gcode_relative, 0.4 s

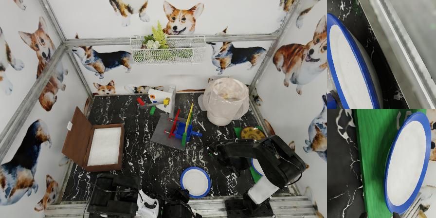R 182 -353 47, 7 -80 -60, 0 -60 80, 22. L 73 -34 19, 58 -57 -58, -41 42 -81, 4. Camera -128 69 894, 63 -1 -77, -3 -100 -1

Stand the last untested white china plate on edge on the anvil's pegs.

T1 G91 G1 X0.0 Y0.0 Z0.0 A-0.1 B0.2 C0.1 S22.3
T2 G91 G1 X0.1 Y1.0 Z12.5 A0.2 B-0.1 C0.0 S0.0
